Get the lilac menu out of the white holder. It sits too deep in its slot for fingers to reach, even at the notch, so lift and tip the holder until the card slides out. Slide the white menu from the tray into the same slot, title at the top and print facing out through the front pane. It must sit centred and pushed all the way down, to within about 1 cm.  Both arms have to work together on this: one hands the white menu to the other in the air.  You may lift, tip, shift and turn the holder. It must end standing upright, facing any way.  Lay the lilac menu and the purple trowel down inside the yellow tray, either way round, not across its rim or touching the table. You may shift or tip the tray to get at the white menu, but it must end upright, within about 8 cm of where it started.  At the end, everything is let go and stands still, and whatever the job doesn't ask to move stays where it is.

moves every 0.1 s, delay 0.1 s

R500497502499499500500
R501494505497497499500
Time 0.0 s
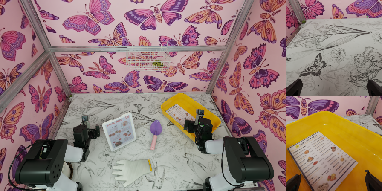C545 R588692385510542590599501489091 L426694375480543588598510517091

R502494512493493498490
R503491520491490497490
R503493525488486496485
R501501525483483495490
R500511522479481494485
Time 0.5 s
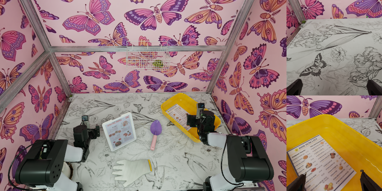C545 R590687392504547588600497497075 L426694375480543588598510517091

R499515519477480494490
R499515517476479495486
R499514516476479495490
R499514515476479496485
R498514512476479496490
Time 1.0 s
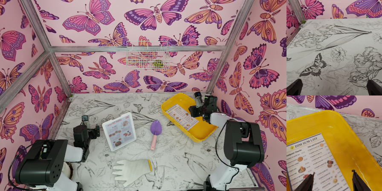C545 R592687406492565575598490519052 L426694375480543588598510517091

R499515510475479496486
R499515509475480496491
R500514506476481496486
R499514501477483497490
R499514495479485498495
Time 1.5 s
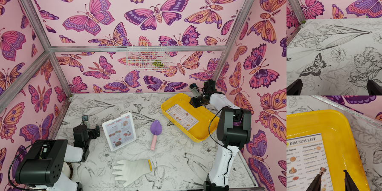C545 R594688418484581557590488542029 L426694375480543588598510517091

R499513491481487499492
R499512490483489500492
R499511490484491501500
R499510491486493501500
R499509490487494502500
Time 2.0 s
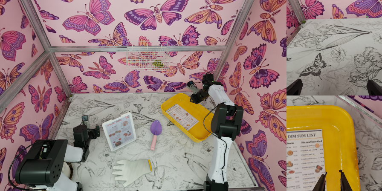C545 R594689422481589543583491555019 L426694375480543588598510517091

R499509491488494501500
R499508492488494501500
R499509490489495501500
R499510487490497502500
R498510483491498502500
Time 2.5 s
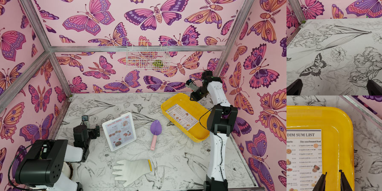C545 R595689425480591536579493561019 L426694375480543588598510517091

R498508486493499502500
R499507490495499502500
R499507490495499502500
R499507490495499502500
R499507490495500502500
R499507490495500502500
R499507490495500502500
R499505491495500502500
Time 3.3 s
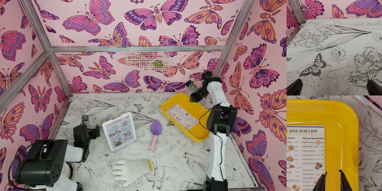C545 R595690423480592533579495562019 L426694375480543588598510517091

R499504492496500502500
R499504492496500502500
R500504494497500502500
R500504494497500502500
R500504494497500502500
R500504494497500502500
R499504494497500502500
R499504494497500502500
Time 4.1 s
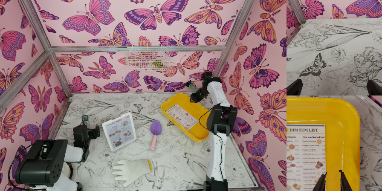C545 R595690422480593532579496562019 L426694375480543588598510517091

R498503495497499501500
R498502496
R498501497
hold
hold
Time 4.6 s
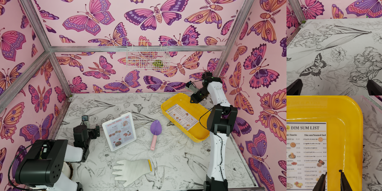C545 R595691421479593530579498562019 L426694375480543588598510517091

hold
hold
hold
R499502501
R499502500
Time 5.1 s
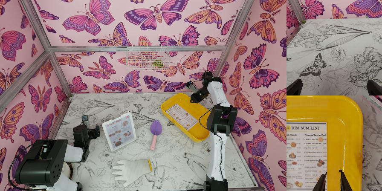C545 R595690421479593530578498562019 L426694375480543588598510517091

hold
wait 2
R499507500
R499514499
R499529498498500498500
R499533499499500497500
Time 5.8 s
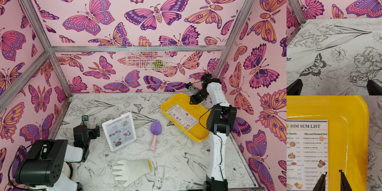C545 R594697419478594525578502562019 L426694375480543588598510517091

R500519504503500496500
R502517506504500495500
R503513508505500495500
R502510508505500495500
R501509506504500496500
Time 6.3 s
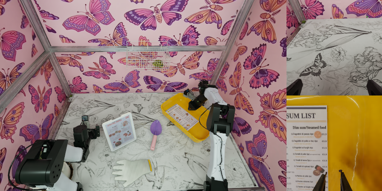C545 R595708418479595523578502562019 L426694375480543588598510517091

R500509505503500496500
R500505505503500496500
R500506504502500497500
R499507503502500497500
R498510501501499497500
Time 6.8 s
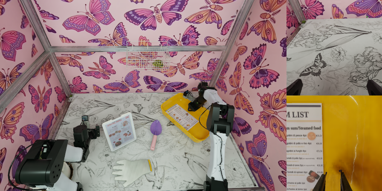C545 R595711419480595525579500562019 L426694375480543588598510517091

R498510500
R498509501
R498510501
R498514500
R498512499
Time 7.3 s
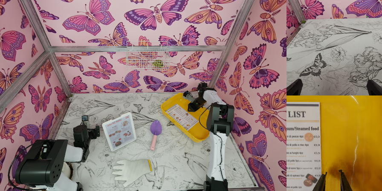C545 R595713420481594526578499562019 L426694375480543588598510517091

R498510499
R498508499
R498508499
R498507499
R498508499
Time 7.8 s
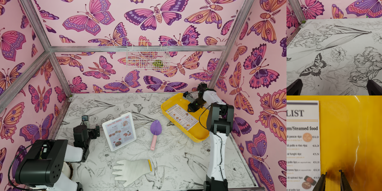C545 R595714420481594527578499562019 L426694375480543588598510517091

R498508498
R498507498
R498508498
R498507498
R498507498
R498507498
R498507498
R494506495499500498514
R490506492499500498514
R486506489499500499522
R480506484496499500515
R479506482495500501523
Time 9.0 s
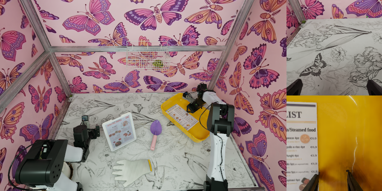C545 R595713420483594531578493562042 L426694375480543588598510517091

R482507482495500501516
R483507481494501502523
R483507480494501502515
R483508479493501502522
R483508479493500501515
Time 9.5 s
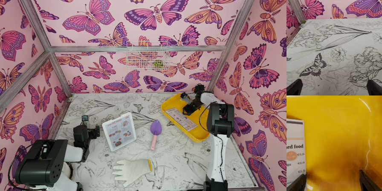C545 R591713418483593533578492562079 L426694375480543588598510517091

R486507481493500501508
R489506483493500501500
R492505485493500501500
R494505486494500501500
R495503487494500501500
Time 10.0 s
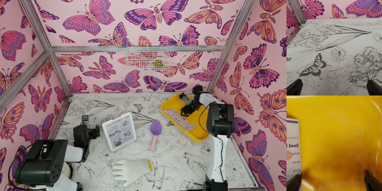C545 R588713417483593532578493562090 L426694375480543588598510517091

R497502488494500501500
R498501489493500501493
R500500491493500501493
R502499493494501501492
R504498498496501501500
R504491499
R504485500
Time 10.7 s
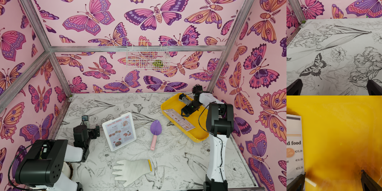C545 R588714415482595527578496563080 L426694375480543588598510517091

R502474499
R500465498
R498453497500501500506
R496442495501501500506
R493431495502501501507
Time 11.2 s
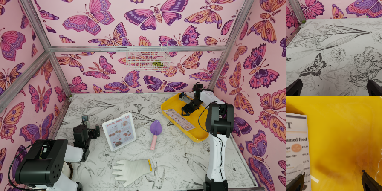C545 R588708413482596523578499563085 L426694375480543588598510517091

R491425494503501501500
R492432494503501501500
R494443492502501501500
R496460491
R498470492
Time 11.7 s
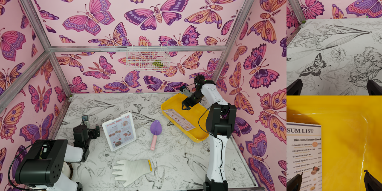C545 R585693413482595524577498564088 L426694375480543588598510517091

R499474495502502501500
R499473498504502501500
R499473500504502501500
R499473500504502501500
R499473500504502501500
R499473501505502501500
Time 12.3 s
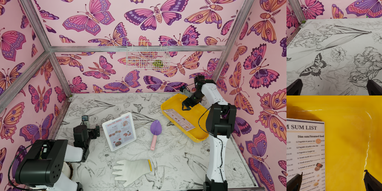C545 R585693411482596521577500564088 L426694375480543588598510517091

R499473501505502501500
R499474502505501501500
R499478502504501501500
R499481501504501501500
R499482501504501501500
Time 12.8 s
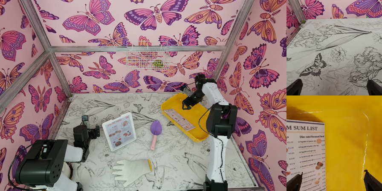C545 R585691412482596523578499563088 L426694375480543588598510517091

R499482501503501501500
R499483500503501501500
R499483501503501501500
R499483501503501501500
R499483501503501501500
R499483501503501501500
R499483501504501501500
R499483502504501501500
R499484502504501501500
R499486501503500501500
R499488501
R499488501
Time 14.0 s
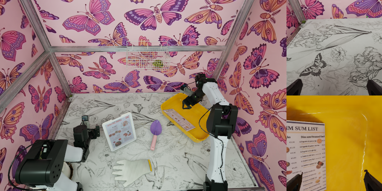C545 R585689411482596524578499563088 L426694375480543588598510517091

R499488501
R499488501
R499488501
R499488502
R499490501
R499494501
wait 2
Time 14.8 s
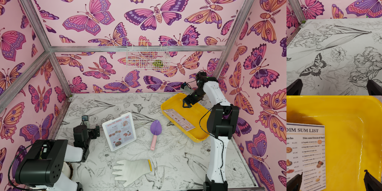C545 R585686412482595526578498563088 L426694375480543588598510517091

hold
R495501494500500500500
R491501488499500499500
R482502477499500497500
R475503472499501495500
R478504476500501495500
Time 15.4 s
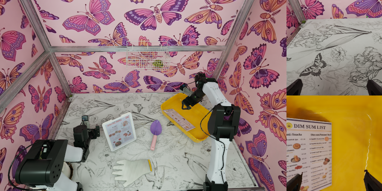C545 R581686406482596523577499563088 L426694375480543588598510517091

R480504478501502494500
R483506477501503493500
R483509472500504492500
R479508471500503492500
R479507472500503492500
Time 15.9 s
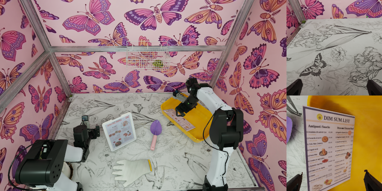C545 R570685393487597522576496565088 L426694375480543588598510517091

R482507474500504493500
R487517479500504493500
R492525483500504494500
R498525491500504495500
R503526499501504496500
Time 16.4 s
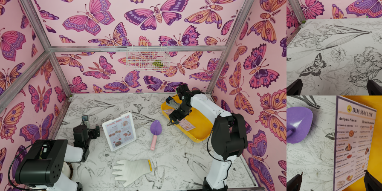C545 R561688381492598520576493565088 L426694375480543588598510517091

R505523505502503497500
R505522505502502497500
R504522503501502497500
R504523502500502497500
R504523501500502497500
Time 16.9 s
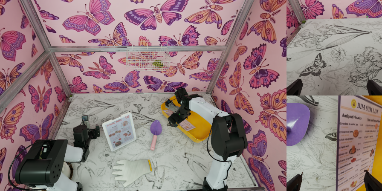C545 R561693381493597522577491564088 L426694375480543588598510517091

R504522500499501497500
R503522500499501497500
R503523500499501497500
R503525499498501497500
R503525498498501497500
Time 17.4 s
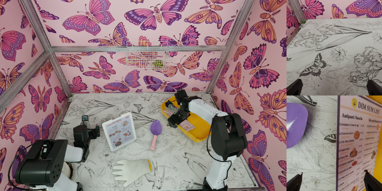C545 R561695382493597524577490563088 L426694375480543588598510517091

R503522498498501497500
R503521498497501497500
R503519498497501496500
R503519498497501496500
R503519498497501497500
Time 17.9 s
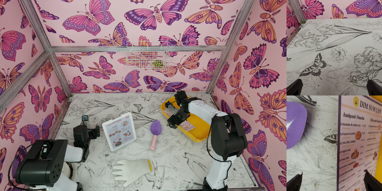C545 R561696382493597524577490563088 L426694375480543588598510517091

R504519498497501497500
R504518498497501497500
R505519498497501497500
R505519498497501497500
R504519498497501497500
R504519497496501497500
R505519497496501497500
R505519497496501497500
R505519497496501497500
R504519497496501497500
R505519497496501497500
R504517497497501497500
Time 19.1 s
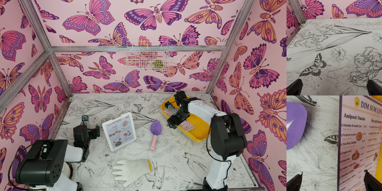C545 R561697382493597524577490563088 L426694375480543588598510517091

R504513498498501497500
R504512498498501497500
R504512498498501497500
R504512498498501498500
R503512498498501498500
R503512498498501498500
R503512498498501498500
R503512498498501498500
R503512498498501498500
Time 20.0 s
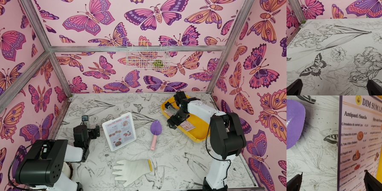C545 R561698382494597524577490563088 L426694375480543588598510517091

R503511498498501498500
R503508498
R502503499
R501500500
hold
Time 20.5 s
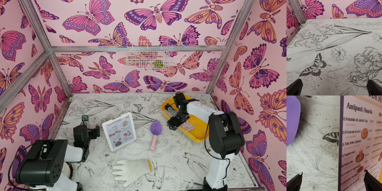C545 R562701381496597522577489563088 L426694375480543588598510517091

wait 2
R500502500
R500505501
R499507501
R499508501
R499506501
R499503501
R499503500
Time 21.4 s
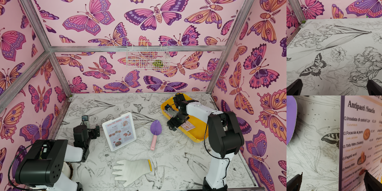C545 R562703381496597523577489562088 L426694375480543588598510517091

R499503499
R499502498
R499502498
R499502498
R499502498
R499502498
R499502498
R499502498
R499502498
R499502498
R499502498499500500460
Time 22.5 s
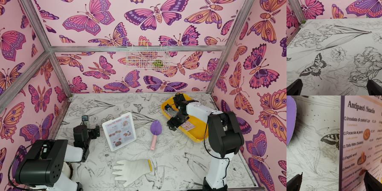C545 R562703382496597523577489562088 L426694375480543588598510517091

R499502498499500500460
R498502496498499501460
R497503493497499502460
R495503491496499502460
R494508487493499504468
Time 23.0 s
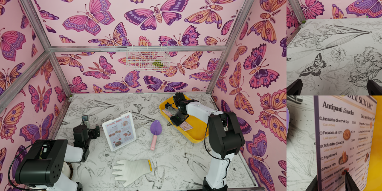C545 R563701385500596529577482561032 L426694375480543588598510517091

R494509486492499505469
R494510485492499506470
R494510485492499506470
R491505482491499506490
R488500480491499506490
R485494477491499506490
R482488475491499506490
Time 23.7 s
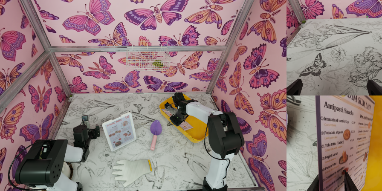C545 R563700386501595530577479561029 L426694375480543588598510517091

R482484474491499507472
R483484473490500507476
R485487472488500507481
R484495467484499508489
R486503463480498508500
